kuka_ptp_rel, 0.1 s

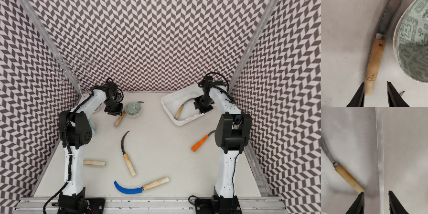R joints 0 129 119 -70 -6 62, 482 -284 115, 17 10 -98, -86 -48 -20, 34. L joints -8 138 124 -68 4 -2, 493 227 61, 11 -9 -99, -12 -99 8, 33. Camera -41 -58 798, 63 1 -78, 0 -100 -1

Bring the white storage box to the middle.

R: GRIP(33.1)
L: PTP_REL {A1 -0.04, A2 0.23, A3 -0.44, A4 0.49, A5 -0.15, A6 2.46}
L: GRIP(33.6)
